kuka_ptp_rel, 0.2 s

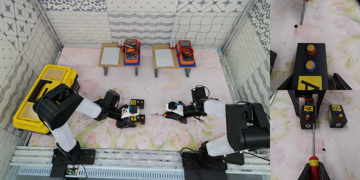R joints 6 84 29 -20 -54 -78, 210 -149 57, 6 81 -58, 100 -3 5, 16. L joints -36 101 29 19 40 42, 195 27 17, -2 -80 -60, -100 2 2, 64. Camera -143 -3 863, 53 3 -85, 3 -100 -2

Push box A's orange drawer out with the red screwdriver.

R: PTP_REL {A1 -2.71, A2 5.47, A3 10.31, A4 -7.07, A5 -0.33, A6 -2.92}
R: GRIP(0.0)
L: PTP_REL {A1 -0.03, A2 -0.11, A3 0.10, A4 -0.25, A5 0.04, A6 -0.16}
L: GRIP(65.6)
